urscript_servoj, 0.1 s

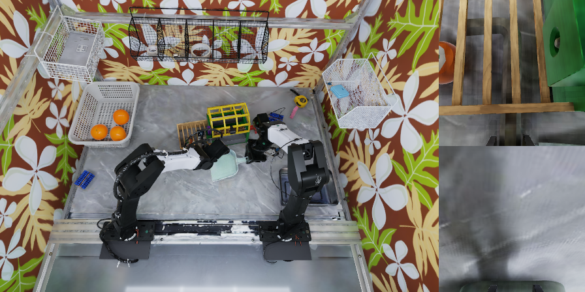R joints 13 106 68 -51 -20 95, 304 -172 36, -6 34 -94, -99 -15 1, 24. L joints -51 115 70 -22 -34 -55, 343 25 31, 64 10 -76, 15 -99 0, 16. Camera -161 -26 981, 49 -2 -87, 0 -100 2
servoj([0.2243, 1.8448, 1.1810, -0.8900, -0.3417, 1.6541]) # right
rq_move(188) # right
servoj([-0.8932, 2.0127, 1.2268, -0.3826, -0.6010, -0.9525]) # left
rq_move(210) # left

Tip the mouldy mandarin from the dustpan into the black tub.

servoj([0.2243, 1.8437, 1.1810, -0.8897, -0.3401, 1.6541]) # right
rq_move(255) # right
servoj([-0.8881, 2.0483, 1.2419, -0.3601, -0.5945, -0.9319]) # left
rq_move(255) # left
